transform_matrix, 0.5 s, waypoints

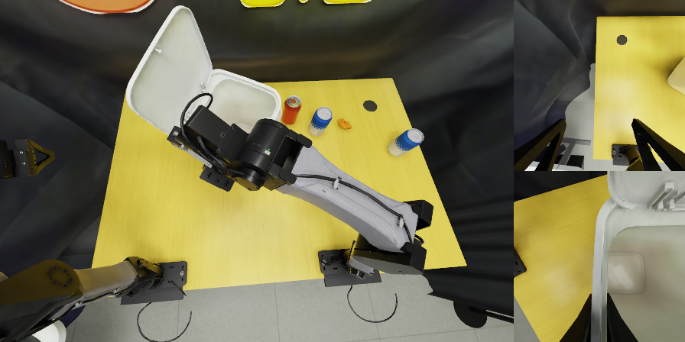R 254 75 270, 38 35 -86, 86 -48 19, 15. L 272 474 311, 48 2 -87, 1 -100 -2, 92. Camera 58 7 717, 35 -5 -94, -7 -100 3
right matrix: 0.345 0.857 0.383 0.254 0.805 -0.480 0.349 0.075 0.483 0.189 -0.855 0.270; gripper: 0.015
left matrix: 0.875 0.015 0.484 0.272 0.005 -1.000 0.022 0.474 0.484 -0.017 -0.875 0.311; gripper: 0.092

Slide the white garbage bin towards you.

right matrix: 0.383 0.856 0.348 0.221 0.701 -0.514 0.494 0.067 0.602 0.055 -0.797 0.290; gripper: 0.000
left matrix: 0.875 0.015 0.484 0.272 0.005 -1.000 0.021 0.474 0.484 -0.016 -0.875 0.311
